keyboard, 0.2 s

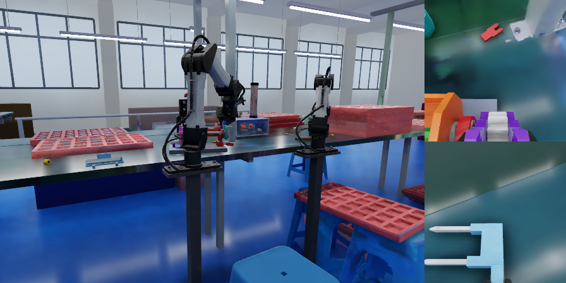R 668 263 1750, -2 64 76, 100 -1 4, 8. L 60 154 1343, -13 70 70, 99 1 17, 35. Camera 288, 0 18 98, 100 0 0

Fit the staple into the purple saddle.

R> d3 r30 s3 i1 q1 x8 L> x35
